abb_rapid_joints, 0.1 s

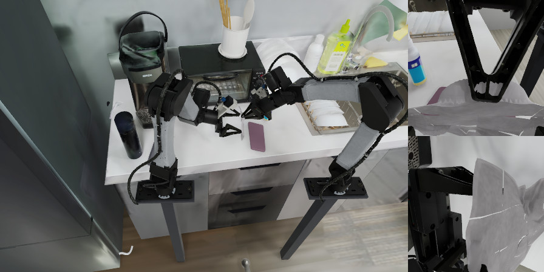R joints 41 89 57 -20 -26 56, 249 6 144, 13 70 -70, -5 -70 -71, 8. L joints -25 103 36 30 64 33, 257 28 98, -5 -96 -26, -100 4 2, 92. Camera -481 180 902, 64 -1 -77, -2 -100 0
T_ROB_R: MoveAbsJ [41.3,89.2,57.5,-19.8,-26.0,56.2], vmax, fine, tool0;
T_ROB_R: g_MoveTo 8.5;
T_ROB_L: MoveAbsJ [-24.6,103.5,36.1,30.4,63.6,33.0], vmax, fine, tool0;
T_ROB_L: g_MoveTo 92.4;

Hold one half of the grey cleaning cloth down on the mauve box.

T_ROB_R: MoveAbsJ [41.1,89.1,56.9,-19.6,-26.1,55.8], vmax, fine, tool0;
T_ROB_R: g_MoveTo 4.0;
T_ROB_L: MoveAbsJ [-24.6,103.5,36.2,30.5,63.6,33.0], vmax, fine, tool0;
T_ROB_L: g_MoveTo 93.2;
